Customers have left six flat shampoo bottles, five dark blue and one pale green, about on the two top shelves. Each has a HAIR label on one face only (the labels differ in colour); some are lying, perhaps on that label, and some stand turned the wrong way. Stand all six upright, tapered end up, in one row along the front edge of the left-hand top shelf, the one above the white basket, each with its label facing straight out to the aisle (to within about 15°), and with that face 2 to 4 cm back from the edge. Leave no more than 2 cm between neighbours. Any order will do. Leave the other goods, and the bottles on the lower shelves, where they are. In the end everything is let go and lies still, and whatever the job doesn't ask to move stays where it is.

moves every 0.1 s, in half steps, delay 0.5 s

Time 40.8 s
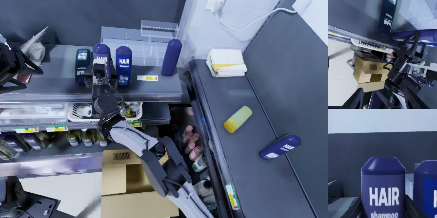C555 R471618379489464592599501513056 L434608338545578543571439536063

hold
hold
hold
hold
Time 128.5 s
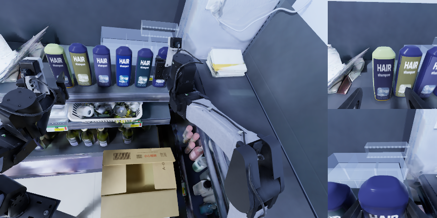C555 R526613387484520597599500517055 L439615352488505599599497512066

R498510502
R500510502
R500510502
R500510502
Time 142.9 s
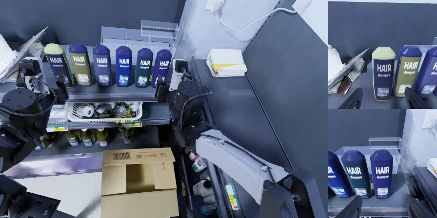C555 R529612363485517597599499515066 L439614352488505599599497512066

R500478484
R499482486
R502494491
R501510496
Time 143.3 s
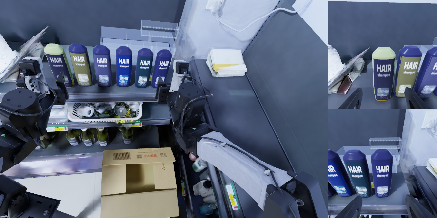C555 R530612362486517597599499515066 L439614352488505599599497512066

R502518500493500497500
R500516500493500497500
R498510500
R498506500
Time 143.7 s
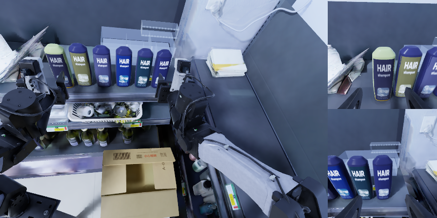C555 R529607360486514598599500514066 L439614352488505599599497512066

hold
hold
hold
hold
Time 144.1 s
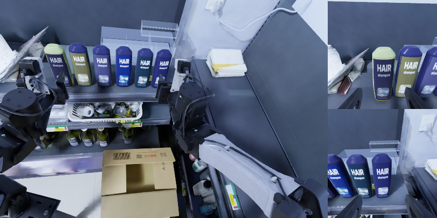C555 R530609360487517598599500514066 L439614352488505599599497512066

hold
hold
hold
hold
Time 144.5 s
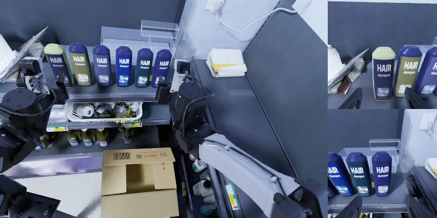C555 R530609360487517598599500514066 L439614352488505599599497512066

hold
hold
hold
hold
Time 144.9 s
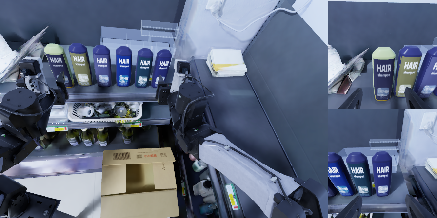C555 R530609360486517598599500514066 L439614352488505599599497512066

hold
hold
hold
hold
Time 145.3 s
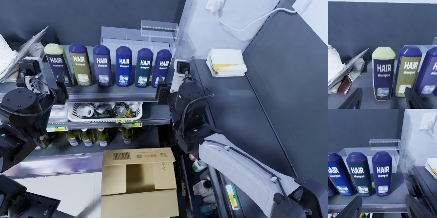C555 R530609360486517598599500514066 L439614352488505599599497512066

hold
hold
hold
hold
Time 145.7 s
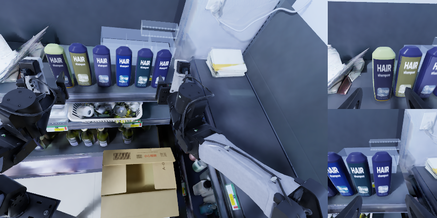C555 R530609360486517598599500514066 L439614352488505599599497512066

done
